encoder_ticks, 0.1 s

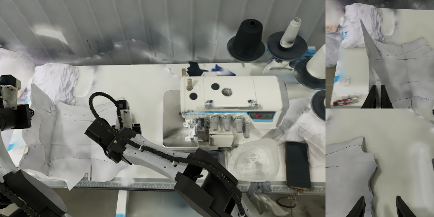R joints 59 134 108 -37 35 46, 364 192 84, 69 3 -72, 6 -100 1, 46. L joints 45 98 92 -54 25 35, 347 474 223, 60 1 -80, 5 -100 2, 9. Camera -7 -1 866, 50 9 -86, 4 -100 -8
2724,3569,3280,1630,2449,2575,46,2556,3166,3090,1430,2328,2445,9

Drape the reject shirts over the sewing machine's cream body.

2724,3569,3280,1630,2449,2575,46,2555,3160,3090,1434,2324,2444,0
